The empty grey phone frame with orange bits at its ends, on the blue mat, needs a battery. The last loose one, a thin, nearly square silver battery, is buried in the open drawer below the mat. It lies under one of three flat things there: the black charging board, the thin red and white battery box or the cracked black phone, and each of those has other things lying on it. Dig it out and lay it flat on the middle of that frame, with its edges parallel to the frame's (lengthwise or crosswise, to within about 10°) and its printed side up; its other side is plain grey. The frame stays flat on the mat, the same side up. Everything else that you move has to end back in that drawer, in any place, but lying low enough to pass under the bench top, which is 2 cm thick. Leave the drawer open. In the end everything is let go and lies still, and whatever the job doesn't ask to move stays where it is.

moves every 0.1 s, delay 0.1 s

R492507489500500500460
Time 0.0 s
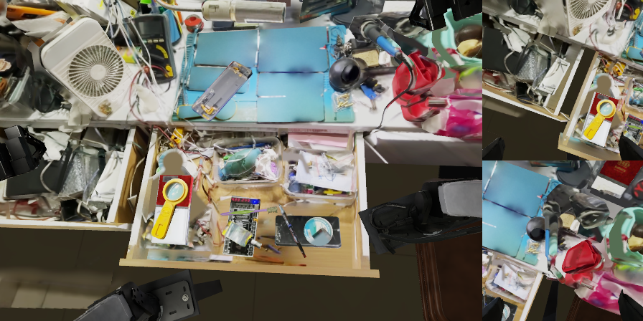C570 R564604345488589545595498530092 L398603293487588545596500528092

R485515479500499500460
R485512479502499500462
R486513480502501500479
R484518480501501499490
R480525477
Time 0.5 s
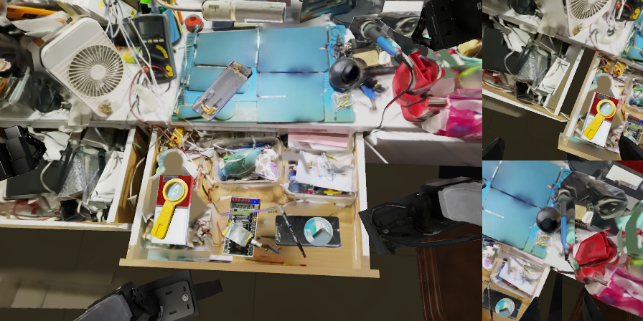C570 R558611337486589543594499533033 L398603293487588545596500528092

R487516484
R489516484500504500500
R486519483500503500500
R481524478
R488516485501503500500
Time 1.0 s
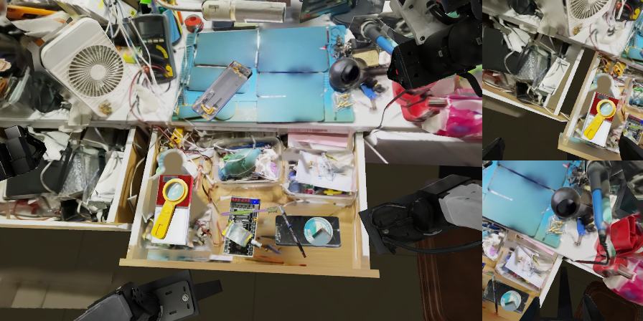C570 R550620327486591539593499535033 L398603293487588545596500528092

R489516486501504500500
R486519484501504500500
R481524479500503500500
R488516487501504500500
R488517488500505500500
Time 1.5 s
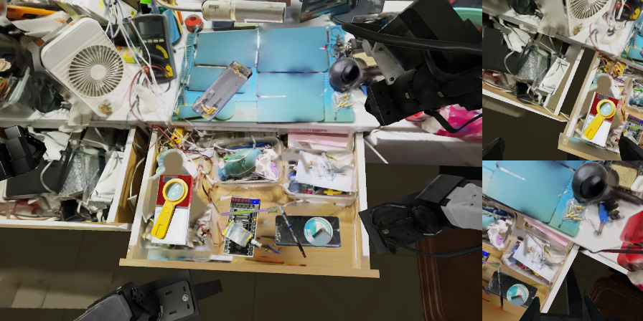C570 R543630318486592536593499538033 L398603293487588545596500528092

R485520486500504499500
R482526481499503499500
R486521486500504499500
R486521486500505499500
R483522484501504499500
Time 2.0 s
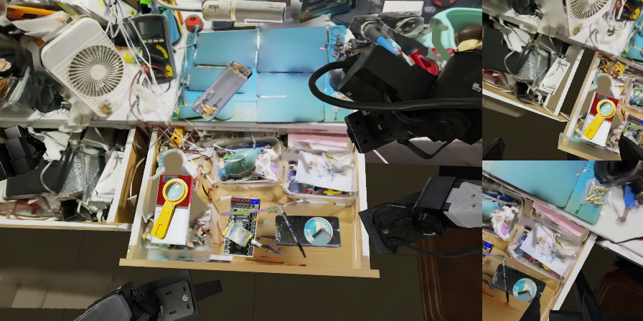C570 R536639310488594533592498538033 L398603293487588545596500528092

R480526480500504499500
R487519487501505500500
R487519486501505500500
R484521484501504500500
R480526479500503500500
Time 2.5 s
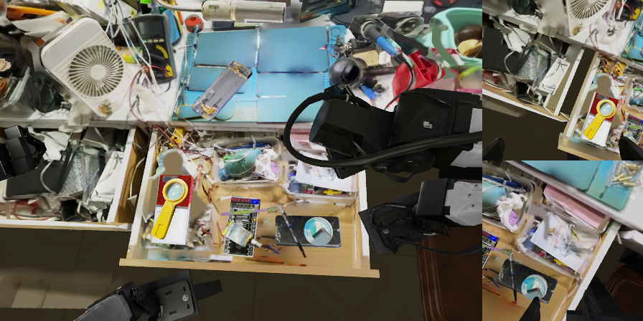C570 R529647302489594531592498539033 L398603293487588545596500528092

R487519486500503500500
R487519486501503500500
R483521483501503500500
R480527478500502499500
R487520485
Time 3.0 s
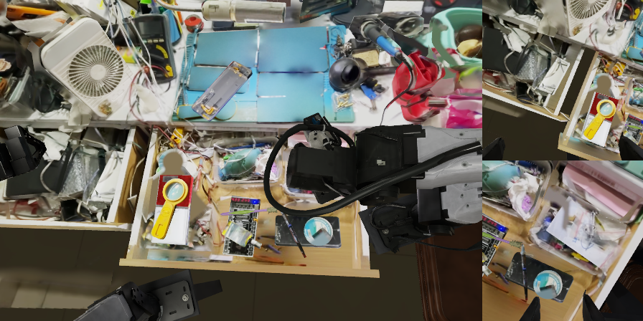C570 R521657293490595529592498539033 L398603293487588545596500528092

R485517485501503501500
R479517482500502502500
R474521478500501502500
R480515484
R481517484500501502500
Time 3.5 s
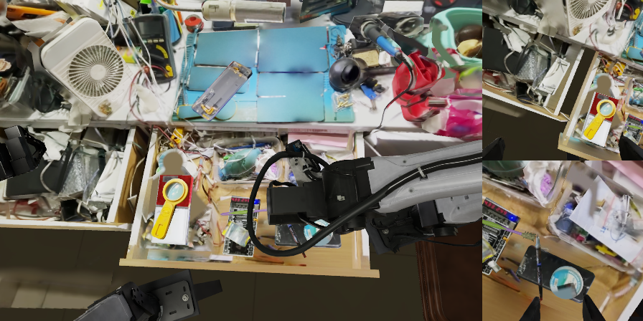C570 R514666285490596527592498539033 L398603293487588545596500528092

R478520482499501502500
R476527479
R482519484
R486522487499500501500
R487525490
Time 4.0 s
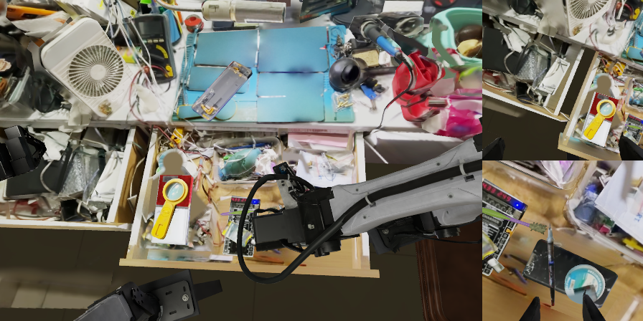C570 R508676278491596526592498539033 L398603293487588545596500528092

R492531491498499500500
R500531493499499497500
R503523495499499497500
R503518496
R504516497
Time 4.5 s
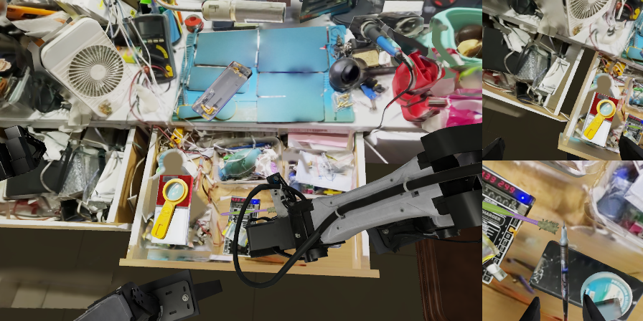C570 R504686275490597524592500539033 L398603293487588545596500528092

R505516498
R505515498500499498500
R504513499
R504512499
R504512499500499498500
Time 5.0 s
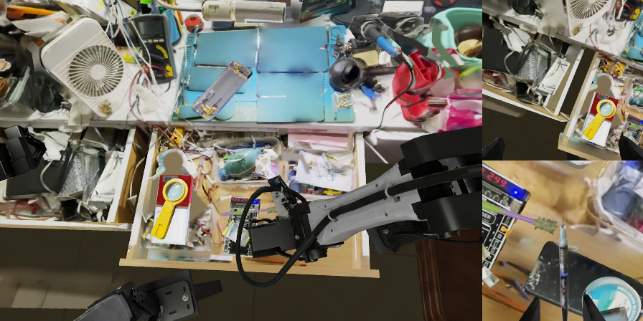C570 R505691275490597523592500539033 L398603293487588545596500528092

R504512499
R503510499
R503506499
R503504500
R502504500
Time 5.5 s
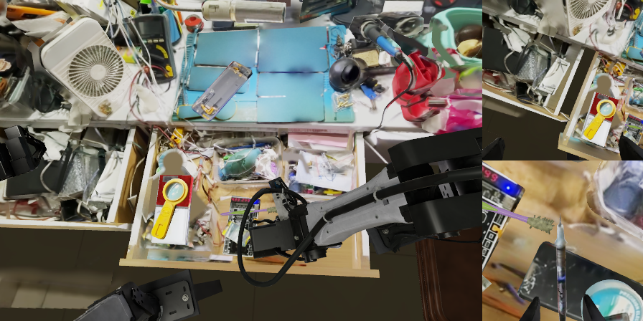C570 R505694275492597523592499539033 L398603293487588545596500528092

R502504500
R502503500
R502503500
R502503500
R502503500
R502503500
R502503500
R501503500
R501502499
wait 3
R500512499
R499524499
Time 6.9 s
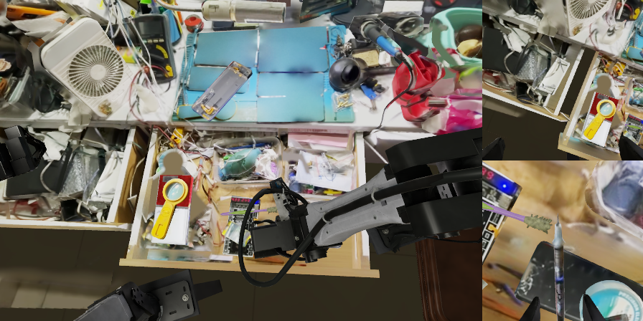C570 R505695275491597523592499539033 L398603293487588545596500528092

R502527500
R504523500
R502512500
R501505500
R500500500500499500468
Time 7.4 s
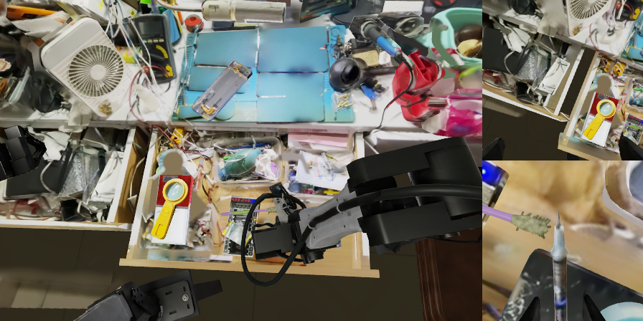C570 R506703275492597523592498540033 L398603293487588545596500528092

R499500500500499500468
R500500500500499500489
R499500500500499500489
R499500500500499500489
R492477499500502502490
R485455498499505505490
R487435505499509508490
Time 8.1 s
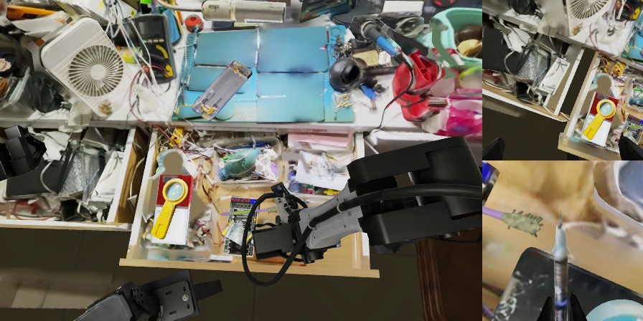C570 R508702275496597524592494539012 L398603293487588545596500528092

R487426511499511512490
R502445522499512509490
R511466529500512507490
R520481533500510504490
R522489526500507501490
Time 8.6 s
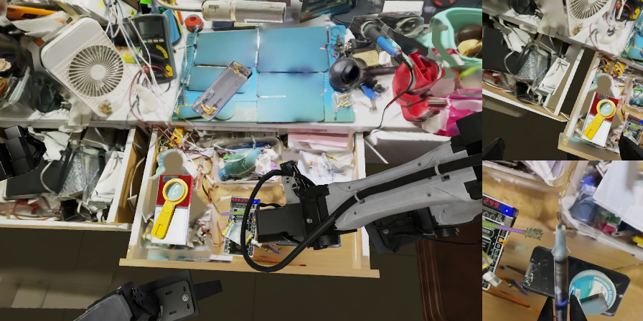C570 R510682281492597523596502527012 L398603293487588545596500528092

R522492526501505501490
R523494528501504501490
R528495533501505501490
R519494526500503501490
R519495525501502502490
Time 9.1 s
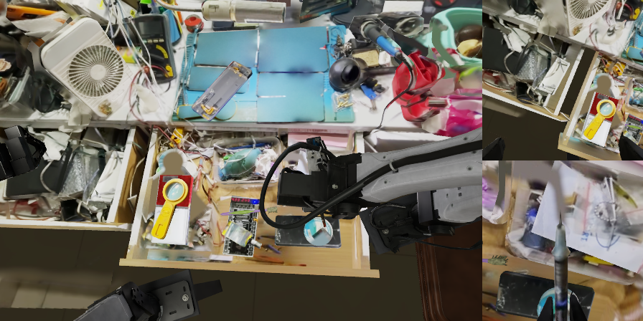C570 R521681293496597525599500516012 L398603293487588545596500528092

R521495528501503502490
R527495532501504501490
R519495525
R517503518500500500490
R515509514499500500490
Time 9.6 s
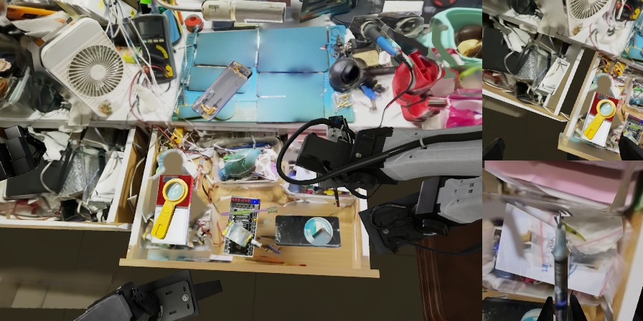C570 R531681304498597526600500507012 L398603293487588545596500528092

R516511512499501499490
R514510509499501498490
R512509507
R510508506499500498490
R506507505
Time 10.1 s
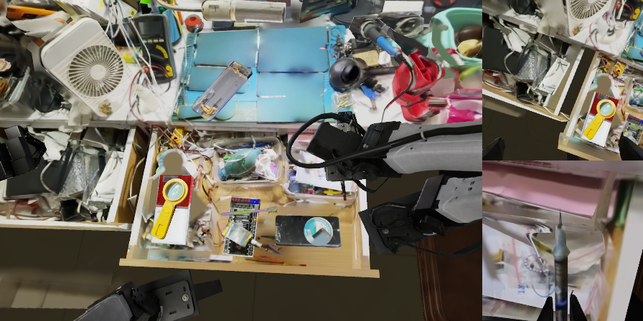C570 R537685308500597525600499504012 L398603293487588545596500528092

R503507503
R502508502
R502508501
R502508501500501500490
R502504501
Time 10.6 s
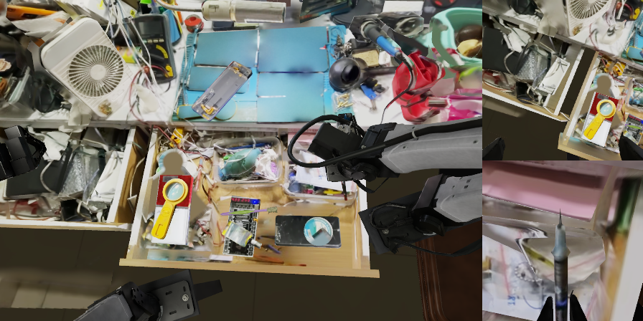C570 R537689308501597524600498504012 L398603293487588545596500528092

R502501502
R501500502
R500499502
R501499502
R500499502
R501499502
R500499502
R500499503
R500499502
R500499503
R500499503
R500499503
R500499503500501501518
R500499503500501501518
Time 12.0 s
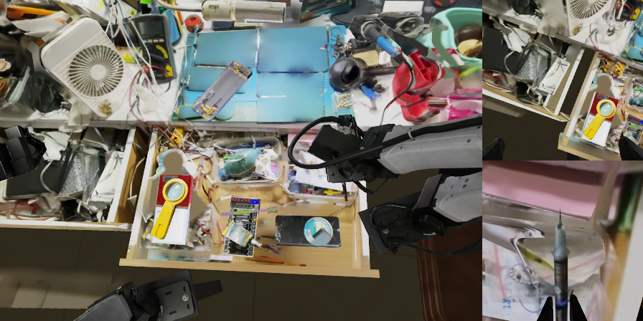C570 R538690308501597524600498504013 L398603293487588545596500528092

R500499502500500501514
hold
hold
hold
R494477502501501503500
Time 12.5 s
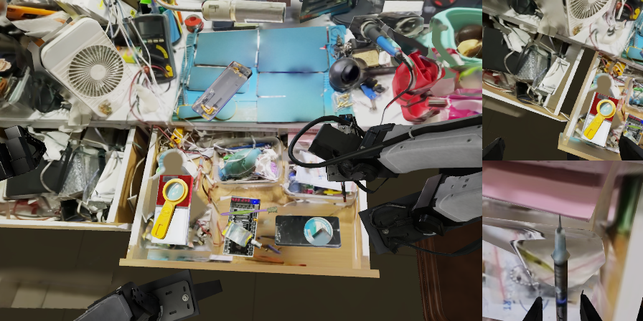C570 R538690308501597524600498504029 L398603293487588545596500528092

R487456503503501505500
R476455493504502507500
R467465483504502509500
R474478470502504505500
R482484480502507504500
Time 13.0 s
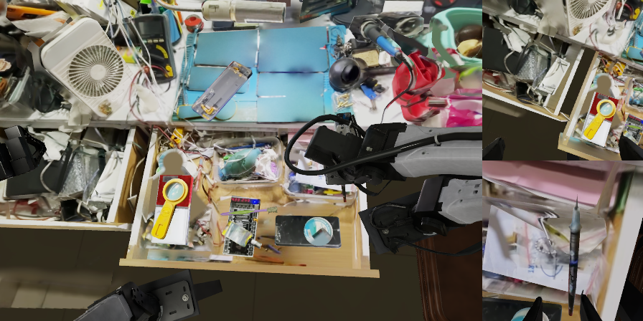C570 R535680302500597523600499507029 L398603293487588545596500528092

R480488480503508505540
R479492475503508503540
R479495466502507501535
R483495476502508502518
R482495476502509503509
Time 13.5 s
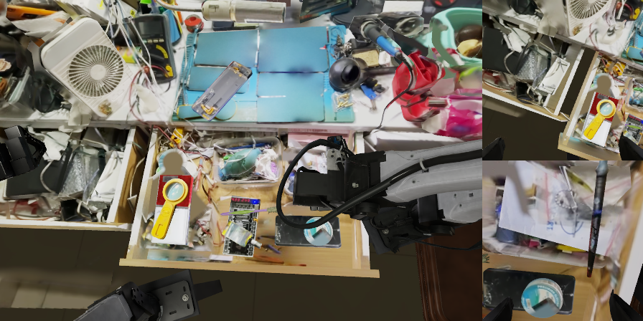C570 R529678289500597523600498506081 L398603293487588545596500528092

R480495471502508503500
R477496464502507503500
R482495474502507503500
R488507481502508502500
R492517485502507501500
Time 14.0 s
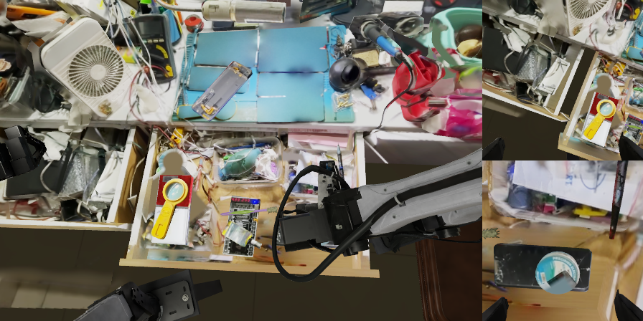C570 R524679277501597523600498502085 L398603293487588545596500528092

R494522485502505501500
R497520487502504500500
R502515491502504499500
R503514496502503499500
R502512498502503500500
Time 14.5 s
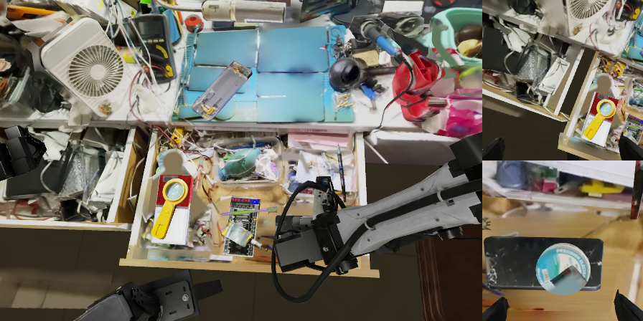C570 R522687272502597523600498499085 L398603293487588545596500528092

R503512499
R503510500
R503509500
R502509500
R502509500
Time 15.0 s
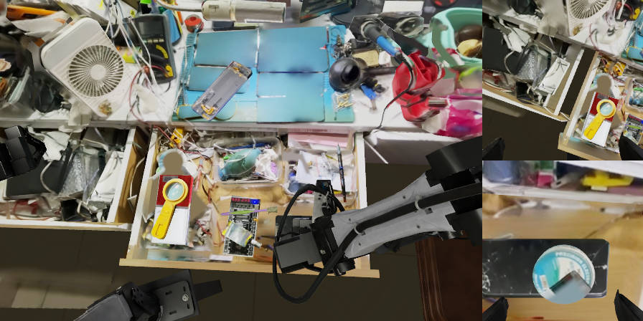C570 R522692272503597523600498497085 L398603293487588545596500528092

R503508500
R503505500
R503502500
hold
hold
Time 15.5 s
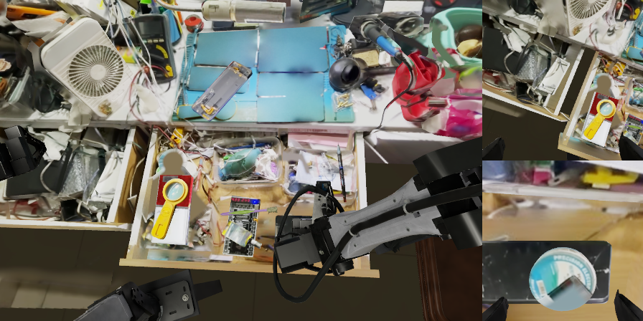C570 R522694272503597524600498496085 L398603293487588545596500528092

R502512500
R502524499
R504526501
R506522501
R503511501
R502505501
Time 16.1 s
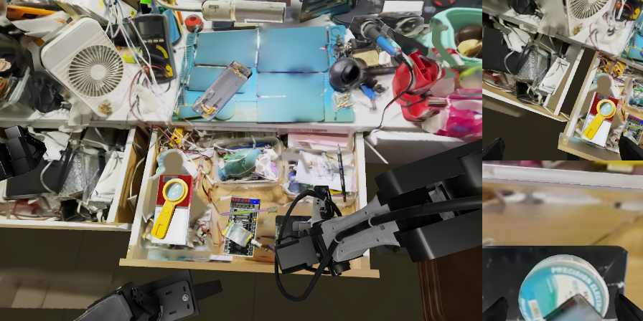C570 R522702271503597524600498496085 L398603293487588545596500528092

R501501501501501500460
R501501501501501500460
R501500501501501500460
R501500501501501500460
R501500501501501500460
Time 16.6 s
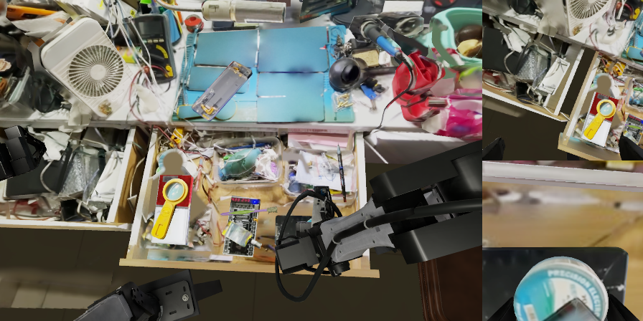C570 R522703271503597524600498496070 L398603293487588545596500528092

R489490499501495503490
R478480496500490505490
R472471496500483506490
R468464495500477506490
R471463499501474505490
R473464502502472504490
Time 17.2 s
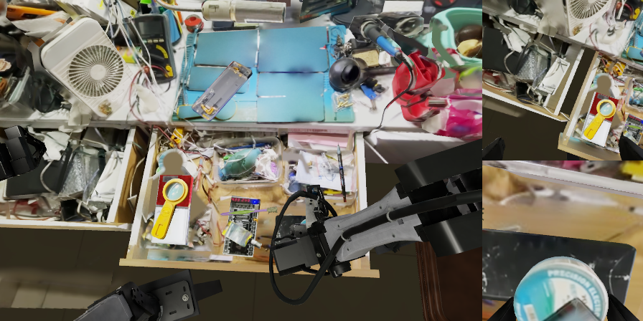C570 R518696270498597523599500510070 L398603293487588545596500528092

R475465508502471504490
R476465514502472504490
R485470525503472502490
R492476533503472500490
R497483529503477499490
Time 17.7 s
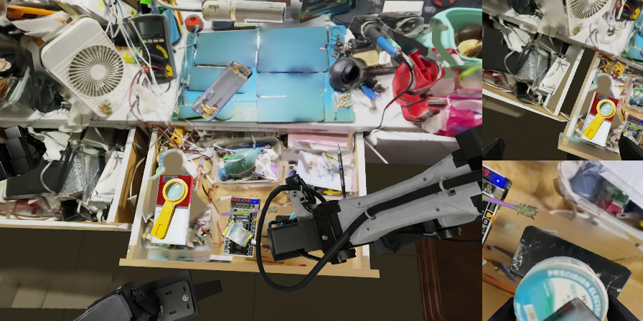C570 R512685275488597522592503540070 L398603293487588545596500528092

R504491531502476498490
R507495534501474498490
R504495528501478499490
R503494528501475500490
R502495531501474500490
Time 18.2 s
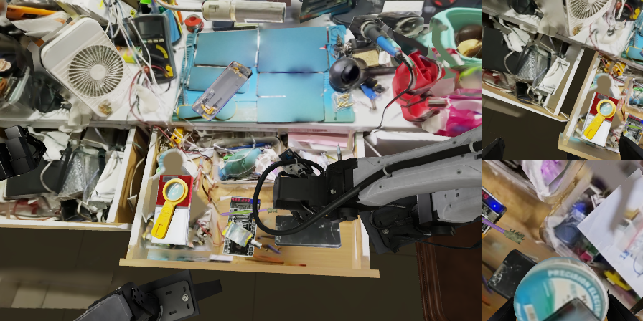C570 R515683290486597521581499559070 L398603293487588545596500528092

R502495527501477500490
R499495528501475501490
R497494529500475502490
R496494530500477502490
R496502519500478501490
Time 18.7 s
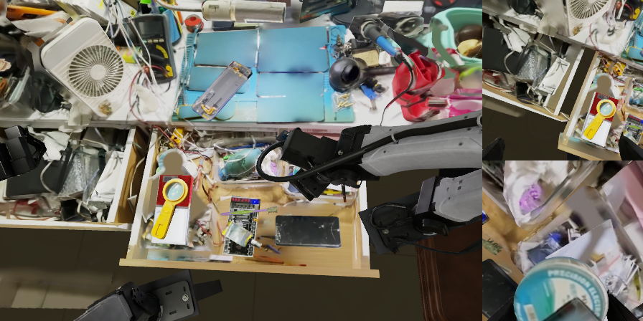C570 R518683303483597518566498575070 L398603293487588545596500528092

R494507511500480501490
R496509506499483501490
R500509504499486500490
R502509502498489500490
R502507500498492500490
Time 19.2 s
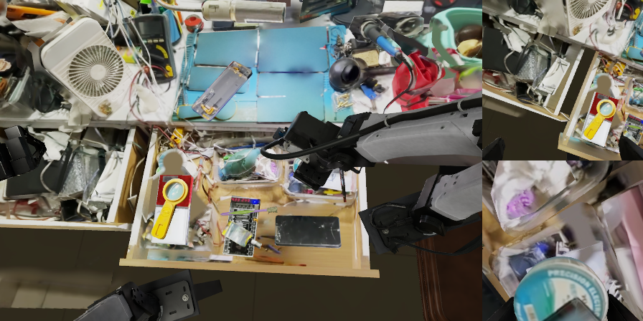C570 R518687308480597515552497586070 L398603293487588545596500528092

R500507499498494501490
R498507499499496501490
R499508499498497501490
R499508499498497501490
R499506499498497501490
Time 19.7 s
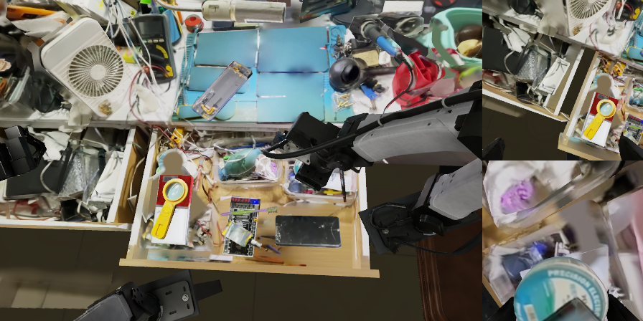C570 R519690309480597514547497588070 L398603293487588545596500528092

R499503498
hold
R498500499
R498500500
R498500500
R498500500
R498500499
R498500500
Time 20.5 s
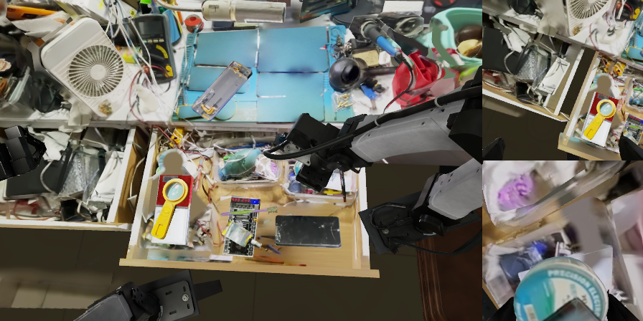C570 R519691308480597513546498589070 L398603293487588545596500528092

hold
hold
hold
R498499500
hold
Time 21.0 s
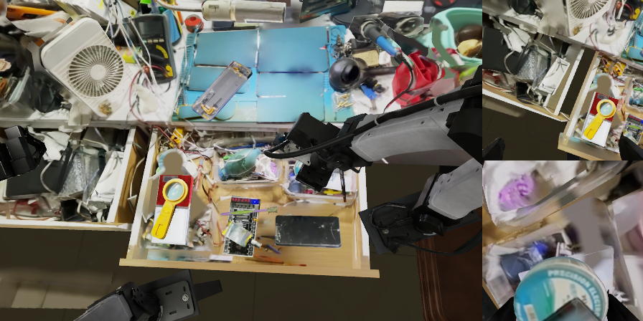C570 R519691308480597512546498589070 L398603293487588545596500528092

hold
hold
hold
R499499500500500500518
R499499500501500500518
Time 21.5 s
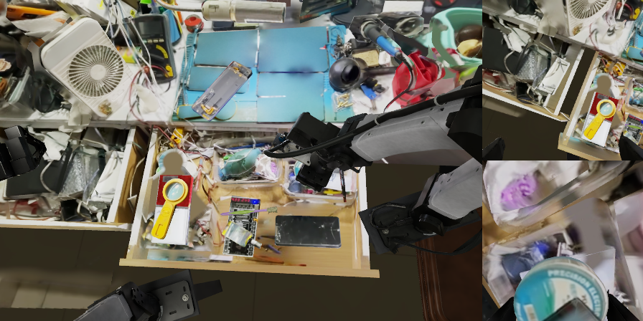C570 R519691308479597512545499589070 L398603293487588545596500528092

R499499501501500500515
hold
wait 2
R493479501502497502500
R488459501503494505500
R485460489504491506500
